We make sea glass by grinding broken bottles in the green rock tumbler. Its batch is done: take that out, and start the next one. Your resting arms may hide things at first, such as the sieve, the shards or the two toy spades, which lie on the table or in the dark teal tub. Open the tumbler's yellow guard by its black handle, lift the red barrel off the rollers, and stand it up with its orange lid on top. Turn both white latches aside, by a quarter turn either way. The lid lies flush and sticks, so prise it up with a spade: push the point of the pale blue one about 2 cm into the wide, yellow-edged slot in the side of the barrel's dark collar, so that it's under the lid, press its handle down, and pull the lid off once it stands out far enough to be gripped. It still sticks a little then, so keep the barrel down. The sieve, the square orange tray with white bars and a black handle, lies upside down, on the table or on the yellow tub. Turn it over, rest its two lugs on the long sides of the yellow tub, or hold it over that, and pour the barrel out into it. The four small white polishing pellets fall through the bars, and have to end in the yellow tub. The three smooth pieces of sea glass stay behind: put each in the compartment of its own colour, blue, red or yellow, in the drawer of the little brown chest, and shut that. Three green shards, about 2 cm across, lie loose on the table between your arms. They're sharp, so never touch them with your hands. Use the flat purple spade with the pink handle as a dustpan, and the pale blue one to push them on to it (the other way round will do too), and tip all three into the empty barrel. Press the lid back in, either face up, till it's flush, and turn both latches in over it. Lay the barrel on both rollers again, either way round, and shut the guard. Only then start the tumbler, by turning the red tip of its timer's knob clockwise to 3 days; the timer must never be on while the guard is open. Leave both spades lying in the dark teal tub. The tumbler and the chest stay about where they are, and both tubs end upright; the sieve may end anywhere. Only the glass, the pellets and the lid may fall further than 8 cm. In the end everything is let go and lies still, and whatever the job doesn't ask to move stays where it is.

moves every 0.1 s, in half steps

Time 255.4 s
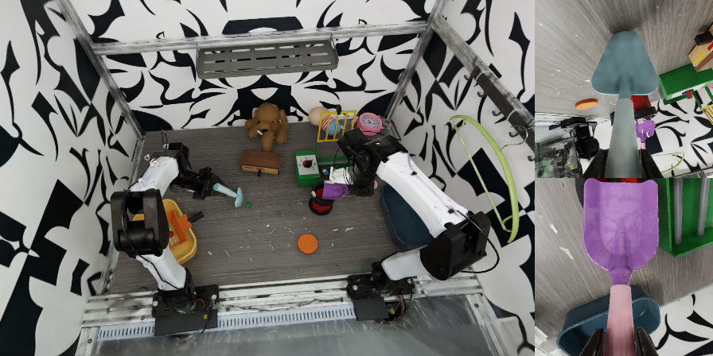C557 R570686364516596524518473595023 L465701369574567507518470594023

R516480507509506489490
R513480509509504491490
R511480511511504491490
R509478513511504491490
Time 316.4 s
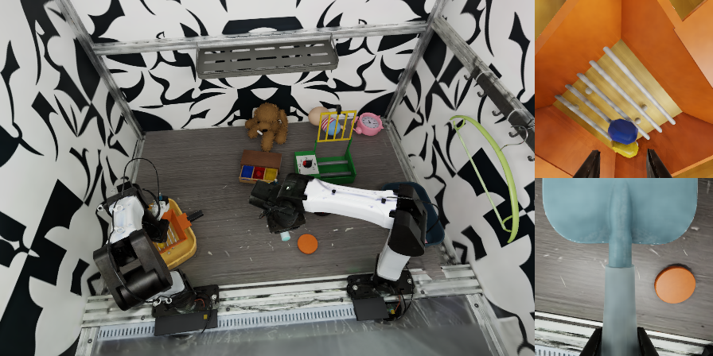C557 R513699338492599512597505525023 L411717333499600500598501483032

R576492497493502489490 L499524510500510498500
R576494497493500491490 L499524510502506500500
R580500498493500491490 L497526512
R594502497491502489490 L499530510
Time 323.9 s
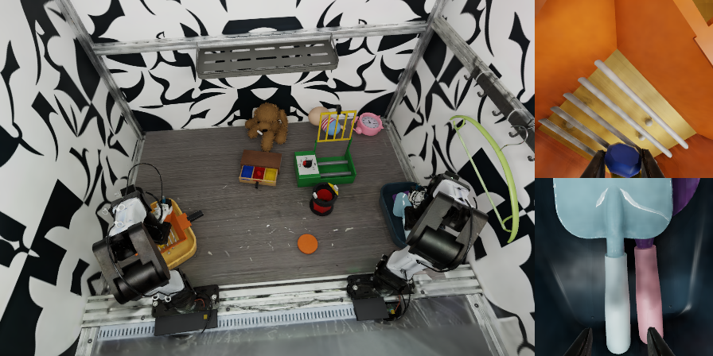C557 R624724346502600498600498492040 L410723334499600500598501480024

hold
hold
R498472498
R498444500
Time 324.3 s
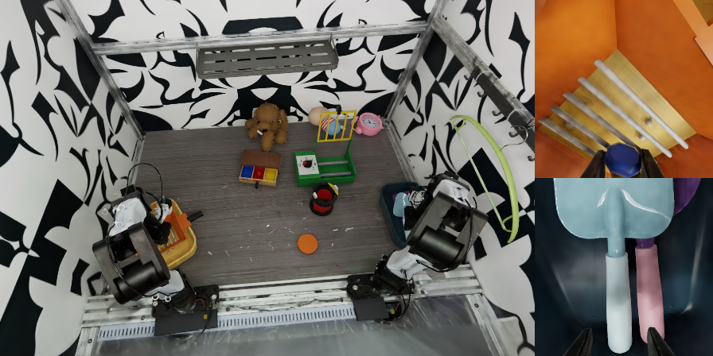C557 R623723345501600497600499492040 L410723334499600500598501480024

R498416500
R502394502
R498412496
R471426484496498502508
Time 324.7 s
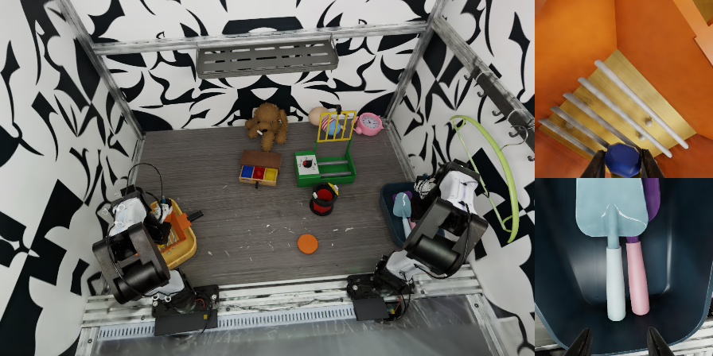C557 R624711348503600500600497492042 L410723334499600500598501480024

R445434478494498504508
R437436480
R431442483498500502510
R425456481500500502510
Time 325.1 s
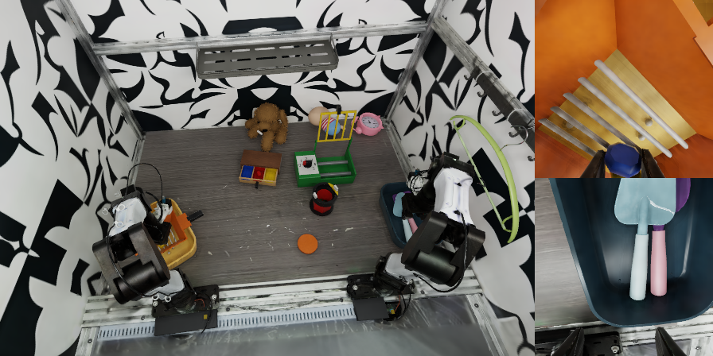C557 R614703346502600498600498496054 L410723334499600500598501480024

R415466480498500502505
R437474484
R437480482498506502508
R431486481498506502508
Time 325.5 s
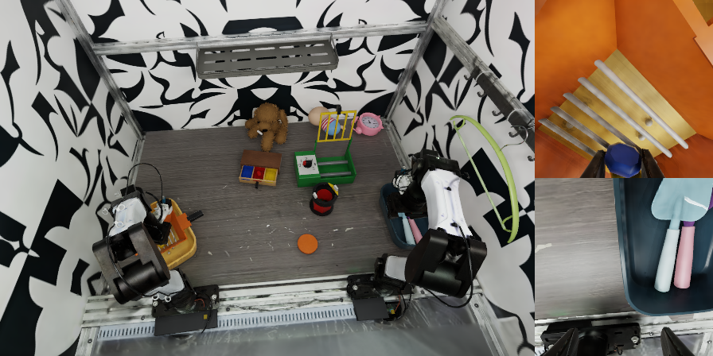C557 R602700346502600499600498499062 L410723334499600500598501480024

R415484480500504502505
R439488480500506502500
R441492480498510502508
R435496481498510502508
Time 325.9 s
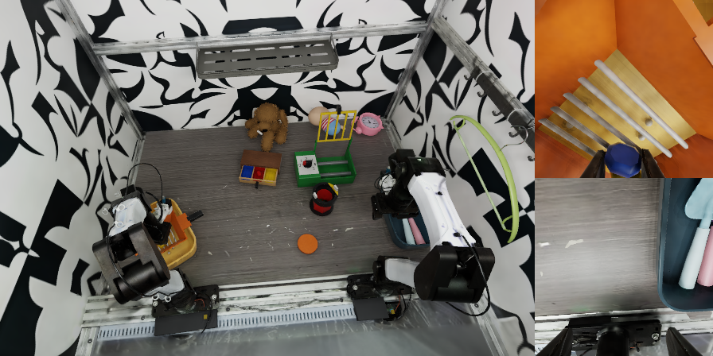C557 R590698344501600499600499502070 L410723334499600500598501480024

R417496482498504502500
R443494484500508502500
R445494484500512502508
R439494486500510502508
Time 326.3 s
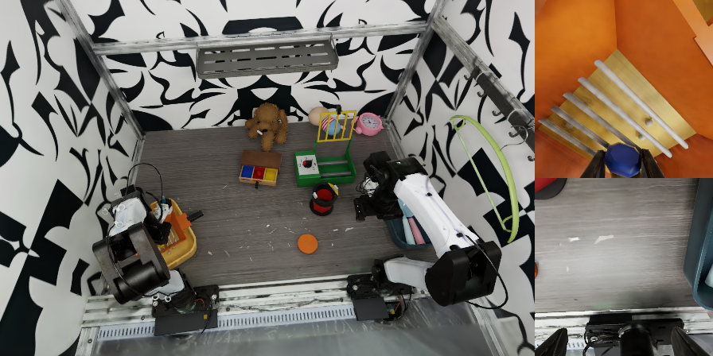C557 R579699343500600499600500504078 L410723334499600500598501480024

R421494486
R442494492500508502500
R442498500502510502500
R433498505506510502500
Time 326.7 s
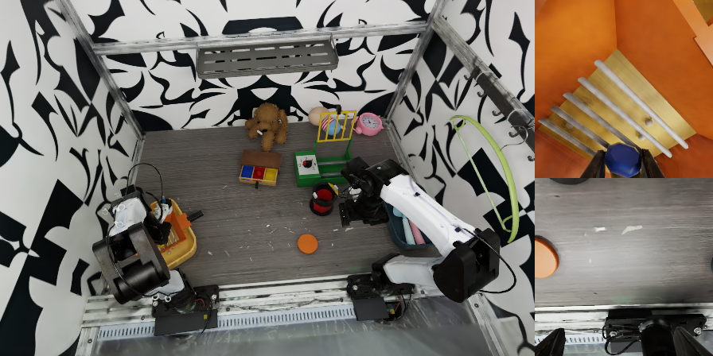C557 R568700339501600496600500506080 L410723334499600500598501480024

R413500506506504502500
R435496511508506505500
R437502514508508505506
R431510511508508507506
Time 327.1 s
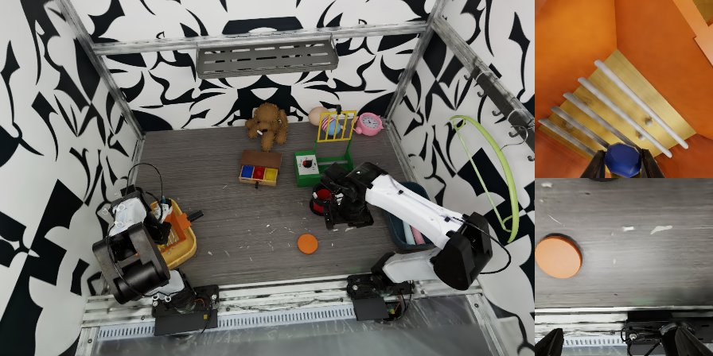C557 R557702338501600496600499507084 L410723334499600500598501480024

R415520508508504505500
R433514513508504507500
R439522516508506507500
R439530516510506507500
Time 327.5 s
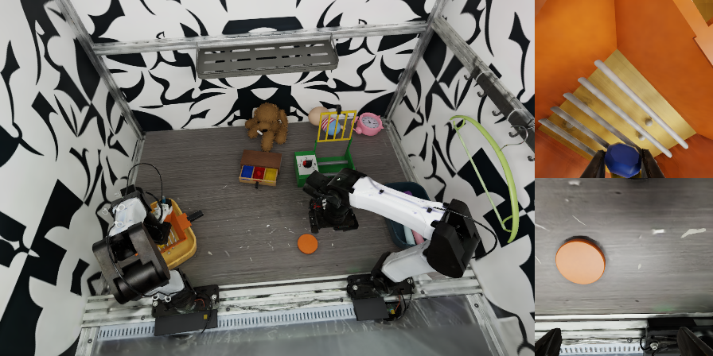C557 R548707337501600497600500508085 L410723334499600500598501480024

R435538511508502507500
R445538510506502504500
R459536511506504504500
R467532510506502502500
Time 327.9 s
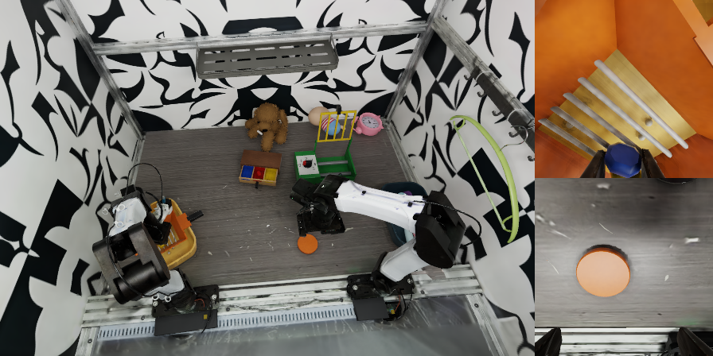C557 R540713337499600498600501508085 L410723334499600500598501480024

R473528508
R477524508
R483520509
R487518507
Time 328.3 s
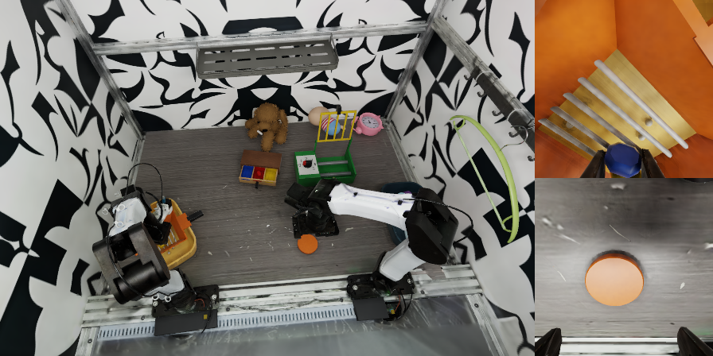C557 R536717337499600498600502508085 L410723334499600500598501480024

R489516507
R489516507
R487516507
R494512506
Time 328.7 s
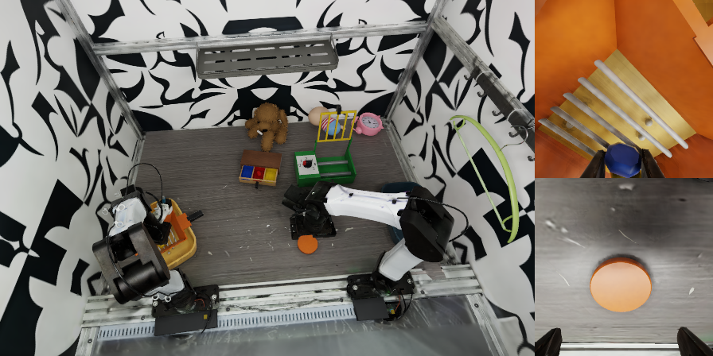C557 R535719337498600499600502508085 L410723334499600500598501480024

R498508506
R500504506
R502502506
R502502506
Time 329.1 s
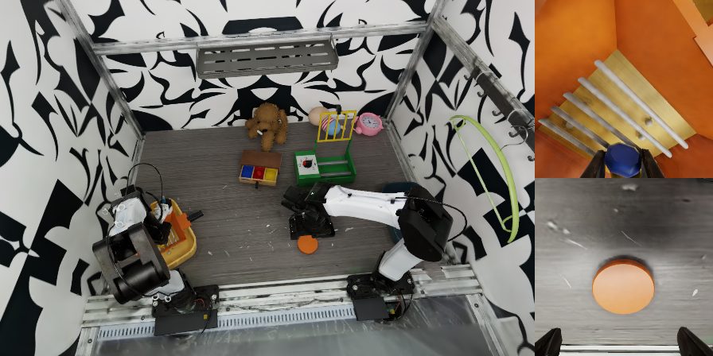C557 R534720338498600499600502508085 L410723334499600500598501480024

R502502504
R502502504
R502502504
R502500504
hold
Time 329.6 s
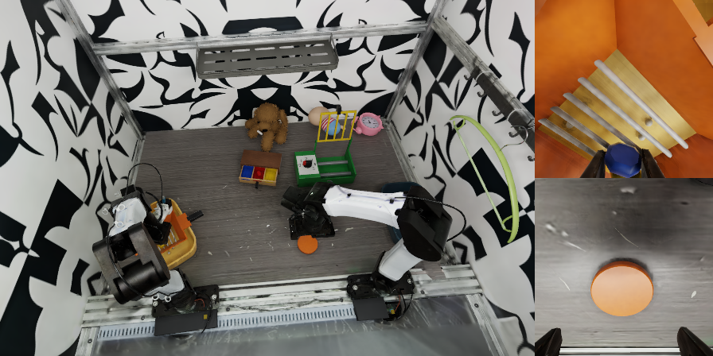C557 R534720338499600500600501508085 L410723334499600500598501480024

hold
hold
hold
R502526496 L500482500
R502552494 L500464500
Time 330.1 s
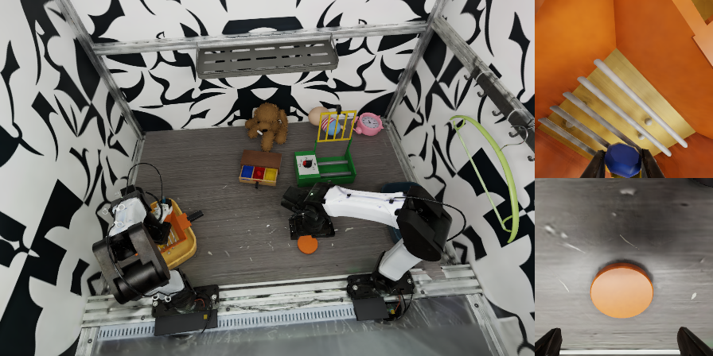C557 R535722338499600500600501508085 L410722334500600500598500480024

R502562494 L509440513
R496556498 L521424522502502500500
R488530505504500506500 L521440516
R485522507503500508500 L535464520502498498500
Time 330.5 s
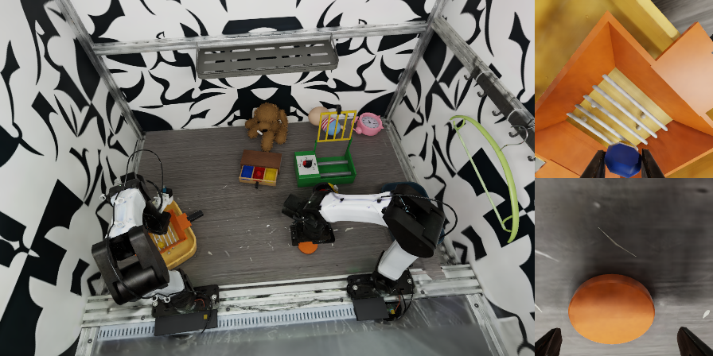C557 R536730337501600499600499508085 L412713339499600502597502475024

R488522505502500506500 L550486532502498496500
R492528501 L561492550504498496500
R496524500 L543494545506494496500
R496512500 L540498551506492496500
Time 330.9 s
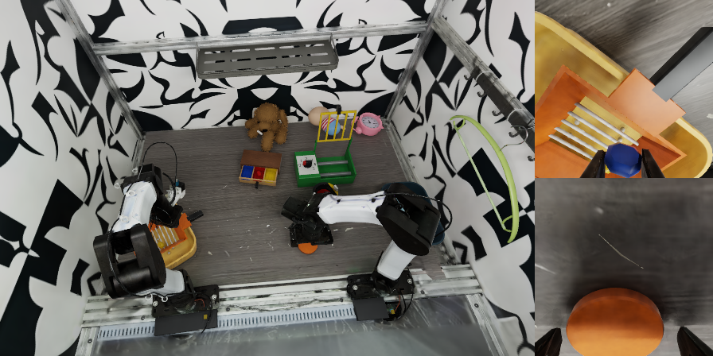C557 R535734337500600499600500508085 L421712345500600502596500471024

R494504502 L544498559508492497500
R496502500 L555496574510494497500
L540496561510492499500
L538496561510492499500
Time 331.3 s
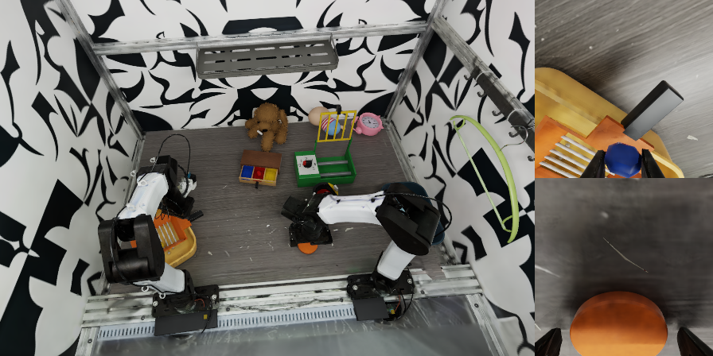C557 R535734337499600500600501508085 L429712353502600504595500469024

L544496563510492499500
L553496574510494497500
L540496561510494497500
L540496561510494497500
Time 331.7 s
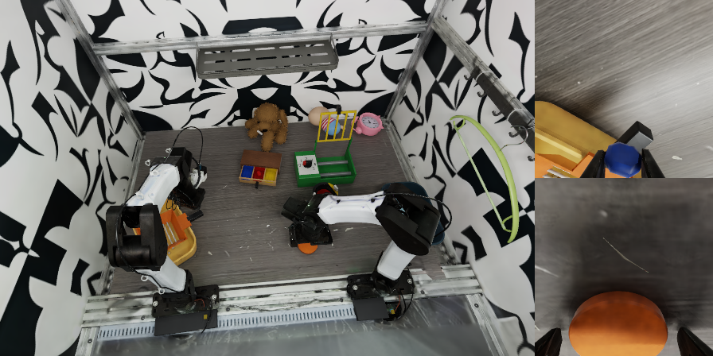C557 R535734337499600500600501508085 L437712362503600506595500468024

L543496565510494497500
L555498576510496497500
L542498559508496499500
L542498559510496499500
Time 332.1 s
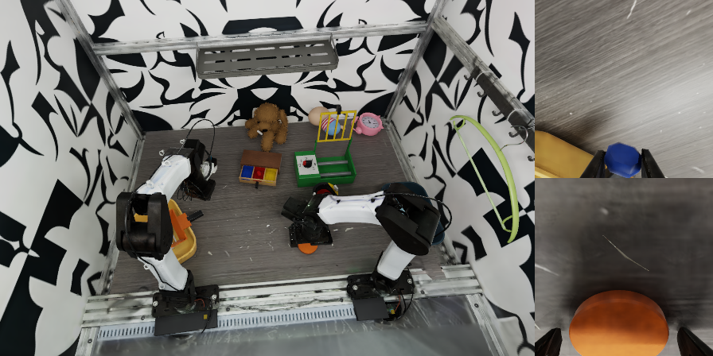C557 R535734337499600499600501508085 L445712370504600509594499465024

L546496563510496497500
L553496576510496497500
L542498561510496499500
L542500561508496499500
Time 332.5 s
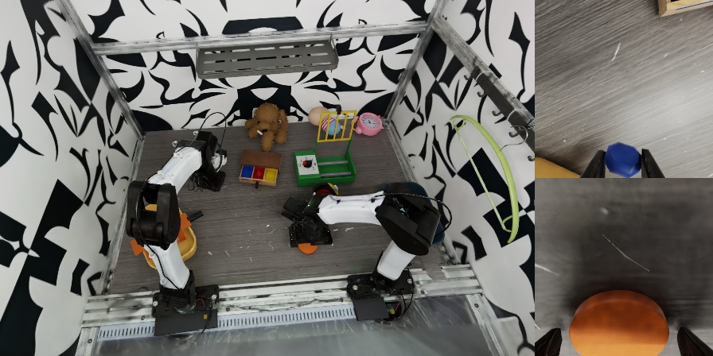C557 R535734337499600499600501508085 L453712379505599512593500464024

L544500563508496499500
L553500576510498497500
L540502555508496499500
L540502553508496499500
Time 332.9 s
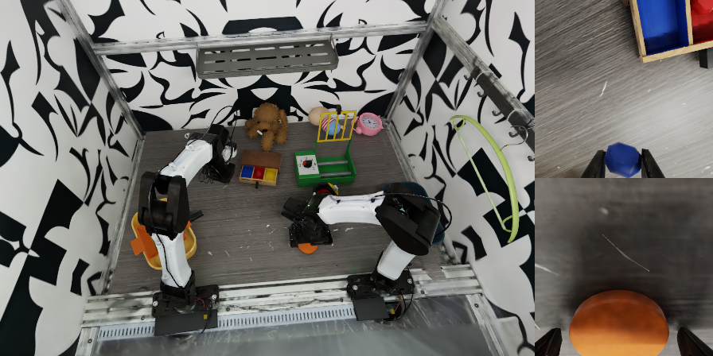C557 R535734337499600499600501508085 L461712388507599515592500462024

L544500561508496499500
L553500576508498499500
L540504555506498500500
L539506549504498500500
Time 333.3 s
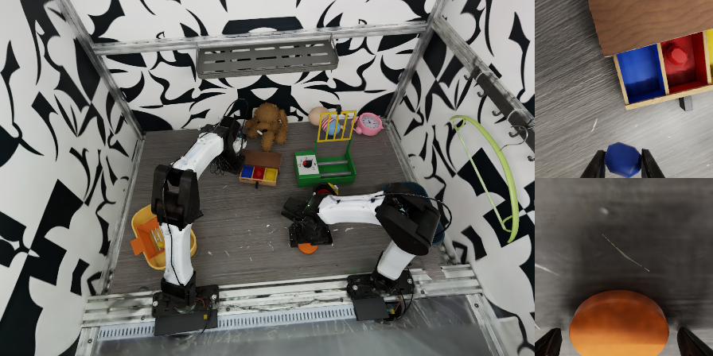C557 R535734337499600499600501508085 L470712398509598518591500460024

L540508551504498500500
L547508568506498500500
L538528553
L526544534502496502500
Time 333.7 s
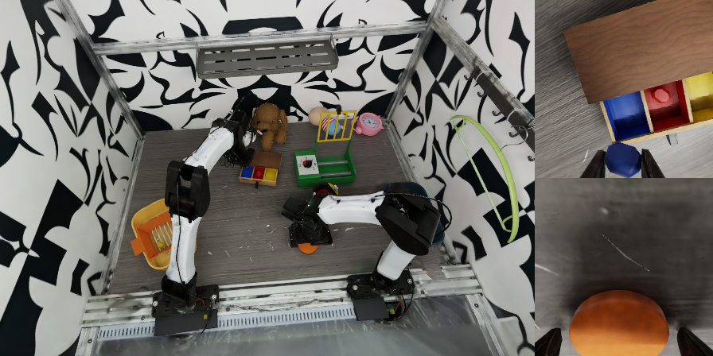C557 R535734337499600499600501508085 L478714406510597520590500457024

L507552515
L499550516504494500500
L497546516504494500500
L495544514504494500500
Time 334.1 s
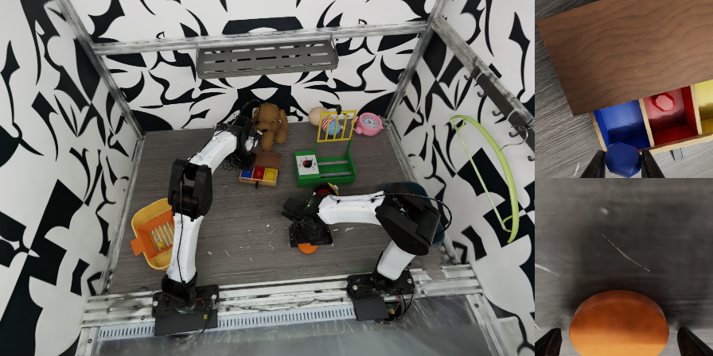C557 R535734337499600499600501508085 L478720406510598519591499458024

L497530516506494500500
L495524514504494500500
L495518512504494500500
L495516512504494502500
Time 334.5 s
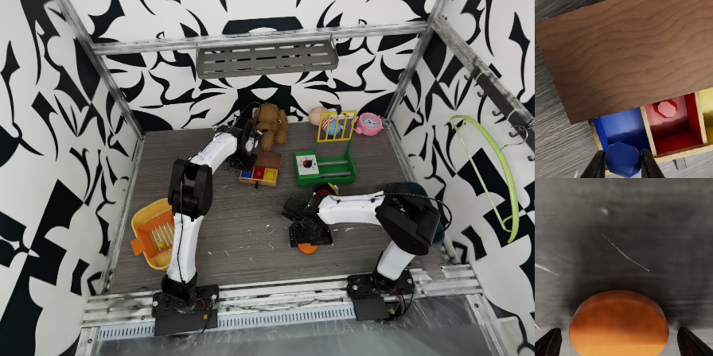C557 R535734337499600499600501508085 L479721407510597520591499458024

L495516510502494502514
L493516508502494502509
L494516506
L496512504
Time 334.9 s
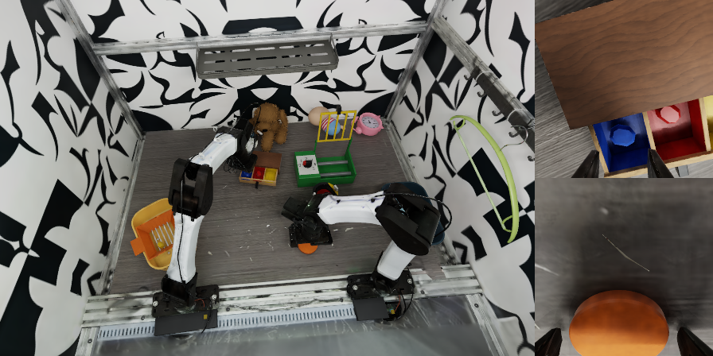C557 R535734337499600499600501508085 L478723408510597521591500459034

L498506504
hold
hold
L496468496
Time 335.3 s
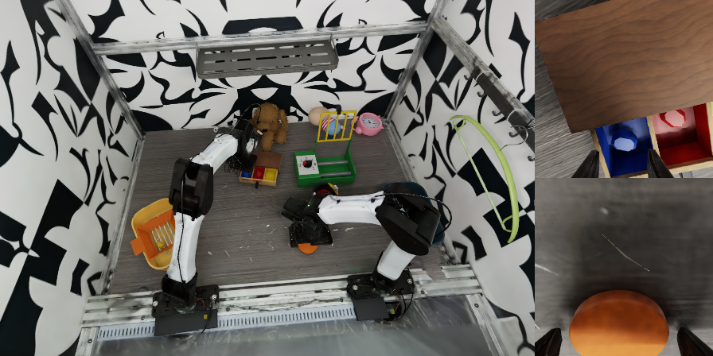C557 R535734337499600499600501508085 L478724408509597521592500460034

L493438491500498500500
L493434491
L476434472500488498500
L456444449498478498500
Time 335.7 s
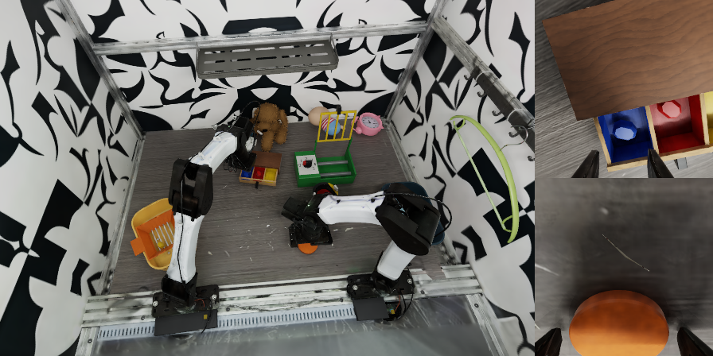C557 R535734337499600499600501508085 L477721406508598519593500462034

L439448430496470498500
L451446454502474496500
L453450461504474496500
L451458454504472496500
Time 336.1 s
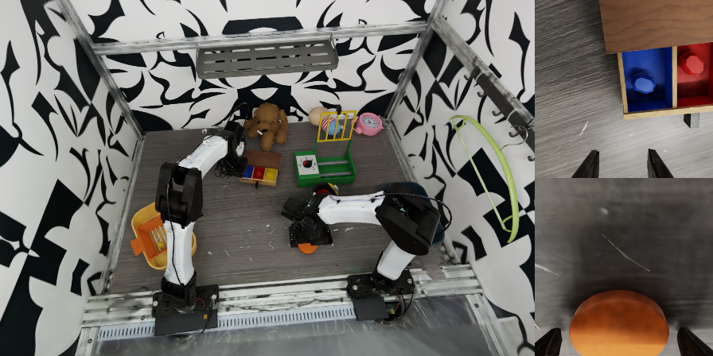C557 R535734337499600499600501508085 L469718396505599516597499475034

L440464438500468496500
L451462456502474496500
L453458461506472496500
L451464454504470496500
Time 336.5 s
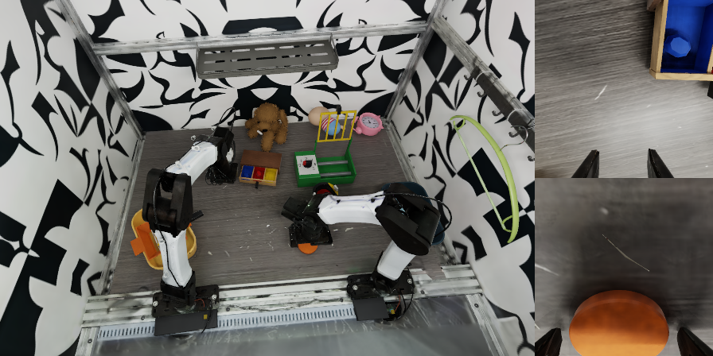C557 R535734337499600499600501508085 L461717387504599514599498489034

L442468436500466496500
L453466457502474498500
L453466457504474498500
L452470448502472498500
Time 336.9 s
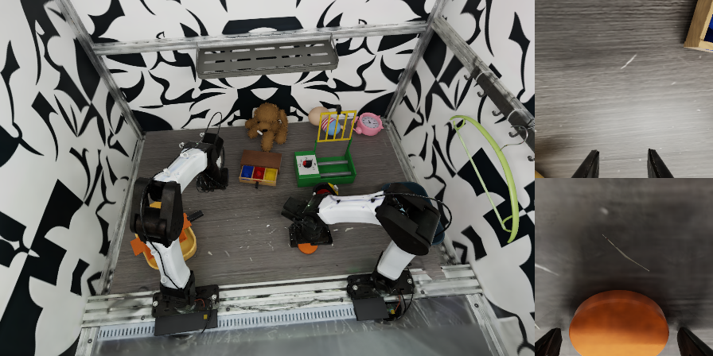C557 R535734337499600499600501508085 L454715379502599513600497503034

L439474430498468498500
L454470449500474498500
L454472447500474498500
L452476440498474498500
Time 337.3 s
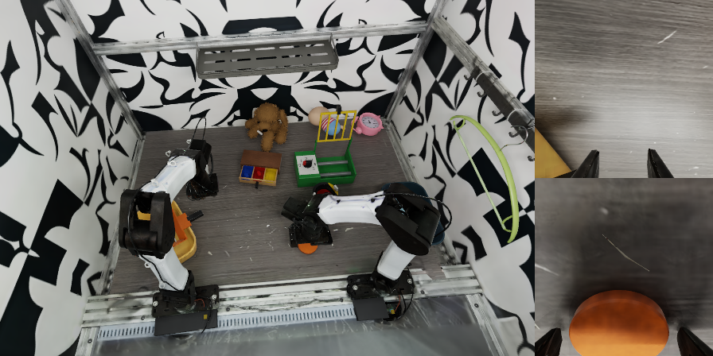C557 R535734337499600499600501508085 L446714371501599512598497517034

L441478426496468498500
L454476445498476498500
L458476441496476498500
L455482435494474498500
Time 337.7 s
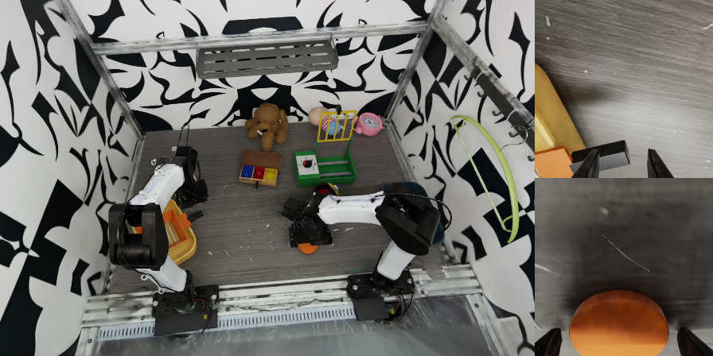C557 R535734337499600499600501508085 L438713363500599510595497531034

L444482420494468498500
L458482435496476498500
L460480435494478498500
L459484433494476498500
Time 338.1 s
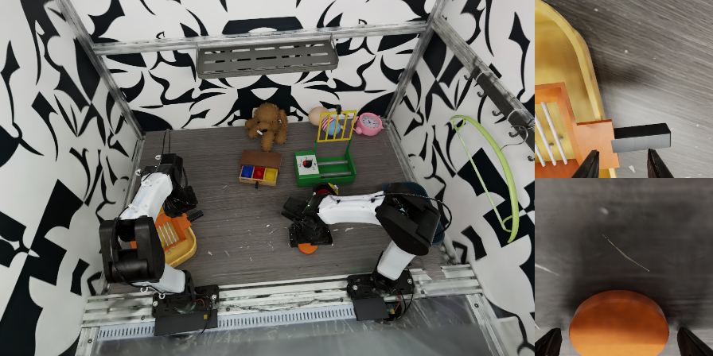C557 R535734337499600499600501508085 L430712355499600509589497545034

L448486418492470497500
L465484431494478498500
L465484433492478495500
L463486431492478495500
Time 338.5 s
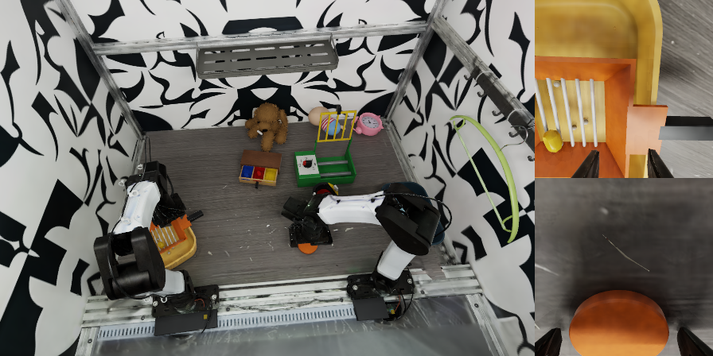C557 R535734337499600499600501508085 L422711346498600506581498558034

L457488425492476495500
L471486432492482495500
L480486442494488496500
L486490449494492496500
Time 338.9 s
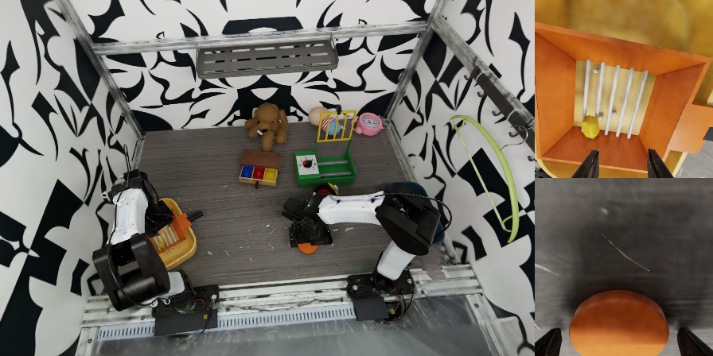C557 R535734337499600499600501508085 L415710338498600503573499569034

L487492453494494496500
L493490459496496496500
L496490466496498498500
L498490468498498498500
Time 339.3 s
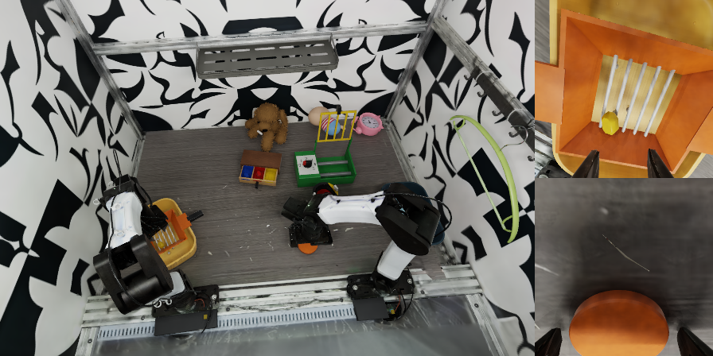C557 R535734337499600499600501508085 L412710335499600501569500572034

L498490468498498498500
L498490468498498498500
L498490468496498496500
L502490474
